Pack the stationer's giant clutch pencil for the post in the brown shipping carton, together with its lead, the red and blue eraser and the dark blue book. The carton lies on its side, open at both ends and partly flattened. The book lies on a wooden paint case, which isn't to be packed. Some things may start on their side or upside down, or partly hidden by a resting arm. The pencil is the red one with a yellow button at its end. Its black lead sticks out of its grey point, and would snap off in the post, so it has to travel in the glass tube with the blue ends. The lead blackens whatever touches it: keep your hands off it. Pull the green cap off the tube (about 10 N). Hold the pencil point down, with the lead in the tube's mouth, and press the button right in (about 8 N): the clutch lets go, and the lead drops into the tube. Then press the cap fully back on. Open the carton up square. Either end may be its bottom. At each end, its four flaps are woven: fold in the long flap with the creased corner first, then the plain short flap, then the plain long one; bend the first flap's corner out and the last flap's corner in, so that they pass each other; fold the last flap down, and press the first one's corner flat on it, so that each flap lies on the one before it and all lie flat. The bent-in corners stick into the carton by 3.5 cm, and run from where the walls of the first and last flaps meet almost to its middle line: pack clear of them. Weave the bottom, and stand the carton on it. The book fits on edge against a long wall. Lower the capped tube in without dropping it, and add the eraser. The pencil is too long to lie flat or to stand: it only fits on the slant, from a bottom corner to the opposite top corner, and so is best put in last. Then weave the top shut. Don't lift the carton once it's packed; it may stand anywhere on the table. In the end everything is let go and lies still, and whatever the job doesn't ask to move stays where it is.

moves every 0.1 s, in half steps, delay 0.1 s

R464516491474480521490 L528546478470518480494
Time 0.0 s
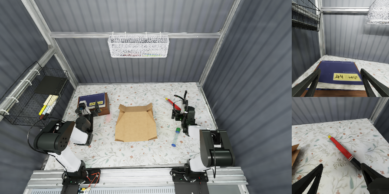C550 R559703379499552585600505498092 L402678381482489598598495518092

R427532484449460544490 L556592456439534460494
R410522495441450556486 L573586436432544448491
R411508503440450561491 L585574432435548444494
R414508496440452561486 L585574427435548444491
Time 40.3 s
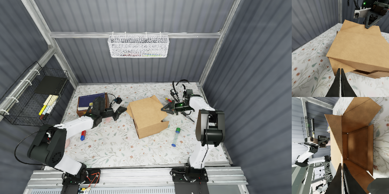C550 R523685368409540510541590513003 L466687373577541548552502414000

R503510501 L512546523506492493500
R503510501 L514556514503492492500
R502508499 L525558509501496491500
R502508499 L535554506499500492500
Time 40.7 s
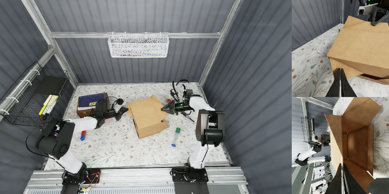C550 R523685368409540510541590513003 L467693375578538550553503415000

R495504493497498499498 L542526498503506490500
R489502489496496501498 L546500490505510491500
R479500480495494504498 L553488481505514491500
R469498476493490505498 L561480474507518491500
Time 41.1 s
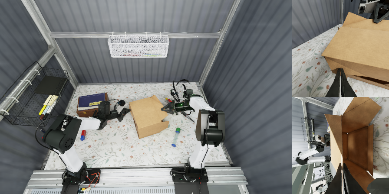C550 R523685368409540511541590513003 L470696377579536550553502415000

R471498475493490505498 L557482475507518491500
R471498475493490505498 L551482477507516491500
R471502477494490502498 L550486480505514491500
R472504479496490500498 L546490481504512494500
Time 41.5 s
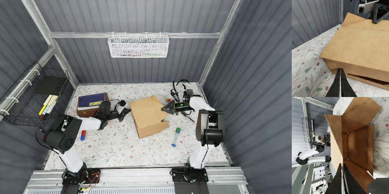C550 R523685368409540511541590512003 L471696376579536550553502415000

R484506487497494497498 L532502483500510496500
R496508495500498496498 L517516484497508499500
R500508496 L472544464483502507500
R504510499500500494498 L426572444468494513500
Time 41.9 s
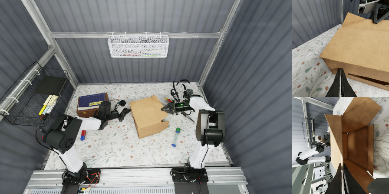C550 R523685368409540511541590512003 L471697376579536550552502415000

R502510499500500494498 L386562425455482522500
R501510497500500494498 L366530424453470528500
R501510497500500494498 L383478428457464532500
R501510497500500494498 L395462426454462536500
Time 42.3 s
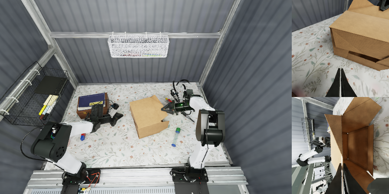C550 R523685368409540511541590512003 L453697367569551551563493422000

R501510497500500494498 L394462424445456541500
R501510497500500494498 L387456427441452545500
R501510497500500494498 L378450422438446549500
R501510497500500494498 L373448415434444550500
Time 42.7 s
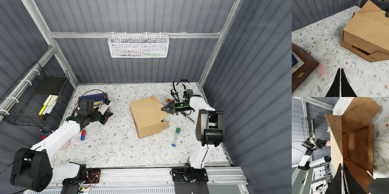C550 R523685368409540511541590512003 L439681361549568554578494437000

R501510497500500494498 L384430437448446542500
R501510497500500494498 L396410462462450535500
R501510497500500494498 L429450473471464525500
R501510497500500494498 L456500477474476517500
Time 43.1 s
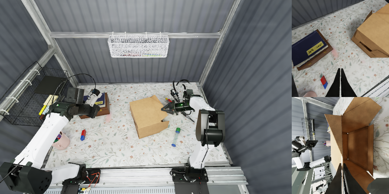C550 R523685368409540511541590512003 L427663358528579554589500454000

R501510497500500494498 L474542472472486511500
R501510497500500494498 L483540479480490508500
R501510497500500494498 L487530490485492506500
R501510497500500494498 L489522494489492504500
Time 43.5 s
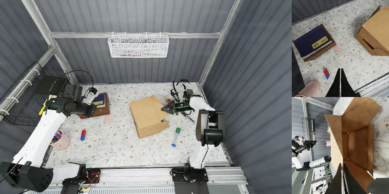C550 R523685368409540511541590512003 L424663355522584549591500459000

R501510497500500494498 L490522497491492504500
R501510497500500494498 L491520499493492503500
R501510497500500494498 L489518500493492505500
R501510497500500494498 L489518500493492505500
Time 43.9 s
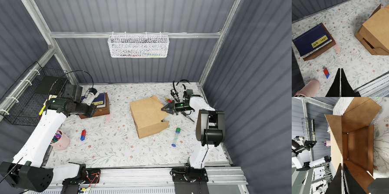C550 R523685368409540511541590512003 L423663355521585549591500460000

R501510497501500493498 L491518499493494505500
R501510497501500493498 L491518499493494505500
R501510497500500494498 L491518499493494503500
R501510497500498494498 L491518499493494503500
R501510497501498493498 L491518499493494503500
R501510497501498493498 L494518500493494505500
R501508497501500493498 L494518500493494505500
R501510497501500493498 L494516500494494502500
R501510497501498493498 L495514498494496502500
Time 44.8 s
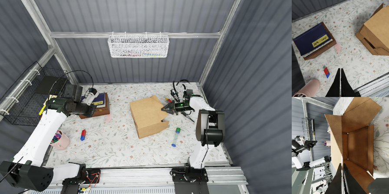C550 R523685368409540511541590512003 L423664355521585548592500460000

R501510497501498493498 L495514498494496502500
R501510497501500493498 L495514498494496502500
R501510497501498493498 L496514500494496502500
R501510497501498493498 L496514500494496502500
R501510497501500493498 L496514500494496502500
R501508497501498493498 L496514500494496502500
R494494490498506479498 L496512500496496501500
R486480482497512465498 L496512500
R475462471499514455498 L497508497
R468446463500516452498 L497508497
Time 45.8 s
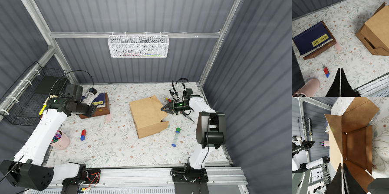C550 R521684367416552514553583515003 L423664355520586547592500461000

R462436455499518460498 L497508497
R459426452499518466498 L497508497
R458422444502520467498 L497508497
R460420438502522467498 L497508497
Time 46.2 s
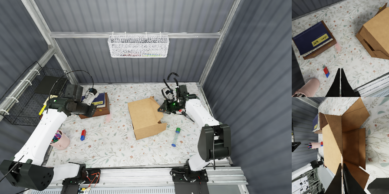C550 R515679362433571521574565515003 L423665355520586547592500461000

R462420433504522468498 L497508497
R467422429504524468498 L497506499
R467428429504524468498
R469432428504526468498
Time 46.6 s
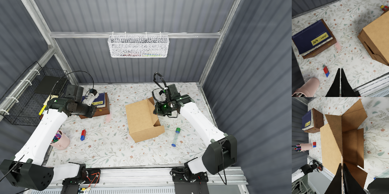C550 R507672353452583529588546513003 L422666355519587546592500462000

R467440429505524470498
R468444431505524470498
R465454439503524471498
R461464447503522469498
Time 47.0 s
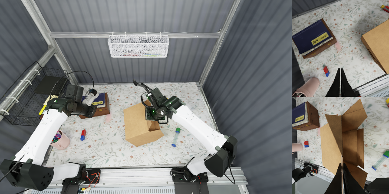C550 R500667344470589534595528512003 L422666355519587546592500462000

R455476451501522470498
R452488450498520468498
R436502454497516475498
R425514457494514481498
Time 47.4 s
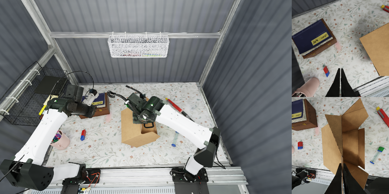C550 R486662338488590542599509509003 L422666355519587546593500462000

R424528466492512490498
R429540473489510494498
R441548476488508496498
R448552478487506494498
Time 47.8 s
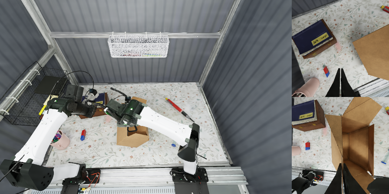C550 R468664336484589544599514507003 L422666355519586547593500462000

R451556479487504494498
R452560478486502493498
R455556475487500494498
R447534470489500504498
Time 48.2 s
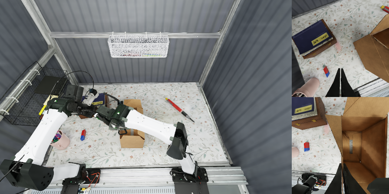C550 R459676336490590541599508507003 L422666355519586547593500462000

R462514470490500506498
R479522470486502502498
R495526472484502498498
R504532473483502494498
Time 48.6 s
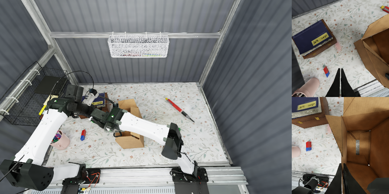C550 R454676335487590542599511507003 L422666355519586547593500462000

R507530474484502493498
R506530476484502493498
R506516478488500496498
R505502481489500500498
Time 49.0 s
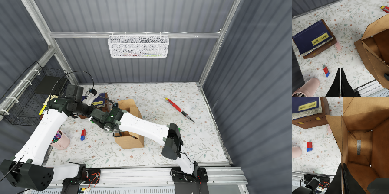C550 R454677335486589542599512507003 L422666355519586547593500462000

R522506474486502493540
R537510468483502485540
R538480465483502485526
R529444465486502493500
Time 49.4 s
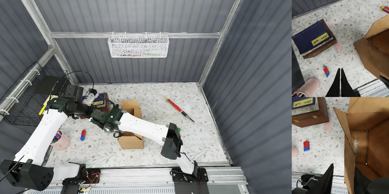C550 R456678334491591541600507506041 L422666355519586547593500462000

R499410470491502510500
R479396470494502524500
R482408438485494532500 L498508486490490496500
R491426409477486533500 L499516470479478491500
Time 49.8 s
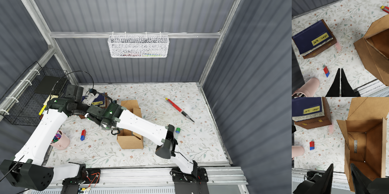C550 R452665334484589543599514507041 L422666355519586547593500463000

R525456406460476535487 L540506456465472482500
R541450421450474548487 L583492445453472474500
R558442455443472562478 L620478443448472467500
R553436492440472571485 L630474442442468463500
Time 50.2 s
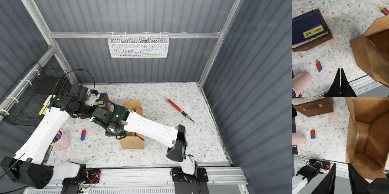C550 R462667324475594522597522512022 L432664350524590535595485473000

R549454543447484567478 L627480436438464463500
R542470573455492559485 L629480435433464462500
R512468545469490547500 L624482439440472468500
R490462502481486538500 L620482443446480474500
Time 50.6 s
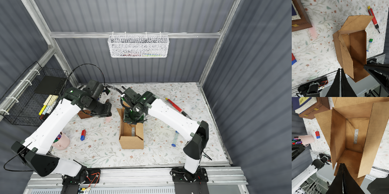C550 R474667338458591507591542501000 L451660344536591518593465489000

R469458465488482529500 L578490458461486483500
R470462458488484524500 L540496471473490491500
R478464466490488519500 L510500483481492497500
R482466471492490518500 L503500490487496499500
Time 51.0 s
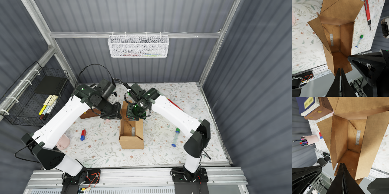C550 R474667340452588502588548502000 L463659338544590506590456501000

R484466472492492518500 L503500492491498499500
R484466472491492516500 L502500495492500501500
R484466472491492516500 L502502495492500501500
R484464472493492516500 L502500495494500500500
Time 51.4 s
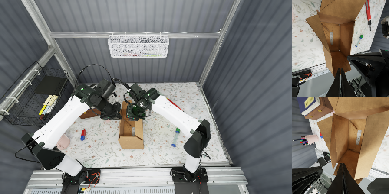C550 R474667340451587502587549502000 L463659338544590505590456503000

R485464474491492516500 L503502497494500500500
R487464473493492516500 L503502497494500500500
R485464474491492516500 L503502497494500500500
R485464474491494516500 L503502497494502500500
R485464474491494516500 L503502497494502500500
R487464473491494516500 L502502495494502500500
R485464474491494516500 L503502497494502500500
R487464473493494516500 L503502497494502500500
R485464474493494516500 L503502497494502500500
R487464473491494516500 L503502497494502500500
R487464473491494516500 L503502497494502500500
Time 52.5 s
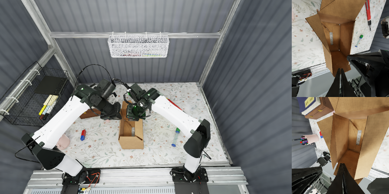C550 R473667340451587502587549503000 L463659338544590505590456503000

R487464473491494516500 L501502497
R485464474491494516500
R487464473493494516500
R488466475493494516500
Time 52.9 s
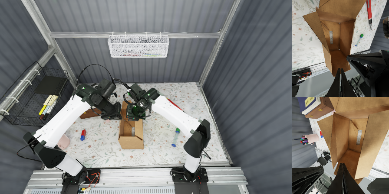C550 R473667339451587501587549503000 L464659337544590503590456504000

R488466477494494513500
R488466477494494513500
R489466478494496513500
R489466478494496513500
